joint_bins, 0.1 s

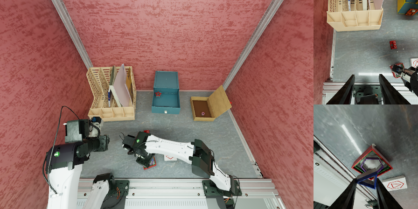R joints 71 132 117 -81 -5 8, 123 103 68, -10 -6 -99, 89 -45 -6, 40. L joints 10 47 65 -78 5 8, 177 321 234, 51 0 -86, 1 -100 1, 56. Camera -47 59 799, 63 -1 -78, 0 -100 1

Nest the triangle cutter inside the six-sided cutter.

128 129 128 128 128 128 0 128 128 128 128 128 128 154
